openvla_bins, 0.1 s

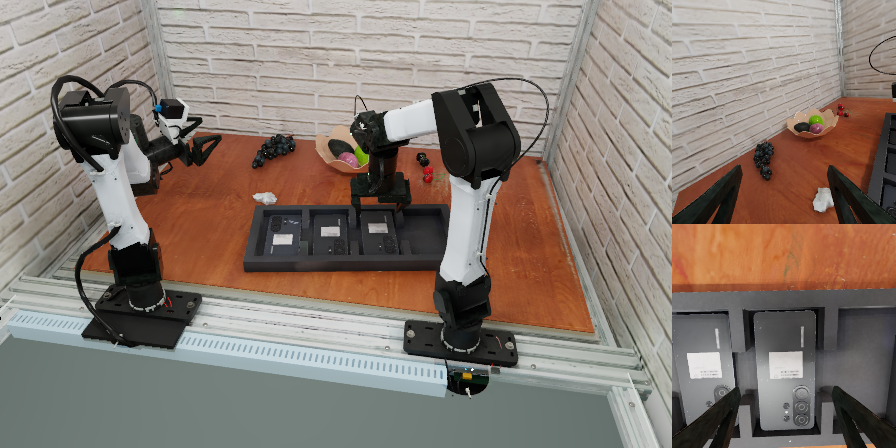R 98 -35 1088, 2 59 81, 100 -1 -1, 81. L -300 -219 1107, 73 -48 49, 68 60 -42, 76. Camera 701, 0 -81 -59

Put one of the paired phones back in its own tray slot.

128 130 128 127 128 128 223 128 128 128 128 128 128 213
